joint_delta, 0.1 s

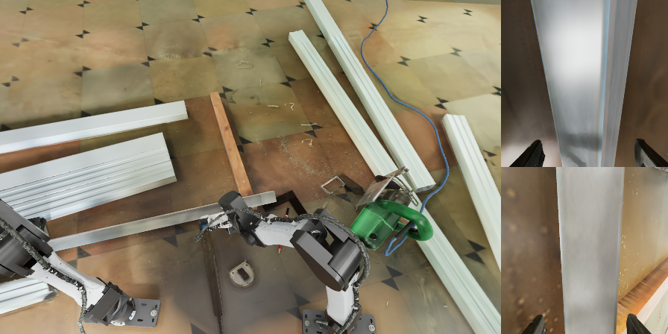R joints 51 110 55 9 12 -67, 321 40 41, 59 40 -70, 68 22 70, 62. L joints 61 111 73 -54 2 -45, 166 591 29, 1 -4 -100, 96 29 -1, 68. Camera -113 -47 949, 55 2 -83, 6 -100 2

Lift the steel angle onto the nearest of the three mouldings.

R496502501510486495499 L500502485522501504499
